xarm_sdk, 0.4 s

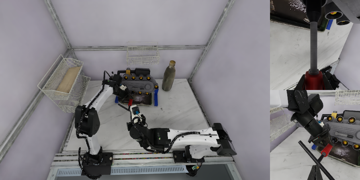R 187 74 311, 92 35 -19, 35 -94 -5, 0. L 361 79 193, 6 -64 -77, 20 -75 63, 24. Camera -118 58 881, 64 -1 -77, -2 -100 0
right.set_servo_cartesian([186.9, 73.8, 311.2, -165.8, -78.8, 6.6])
right.set_gripper_position(0)
left.set_servo_cartesian([361.3, 78.6, 192.9, 140.6, 4.9, 11.1])
left.set_gripper_position(220)

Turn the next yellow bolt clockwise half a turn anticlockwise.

right.set_servo_cartesian([187.0, 73.9, 303.3, -184.3, -77.3, 24.6])
left.set_servo_cartesian([346.9, 80.3, 200.3, 140.7, 4.7, 10.3])
left.set_gripper_position(0)
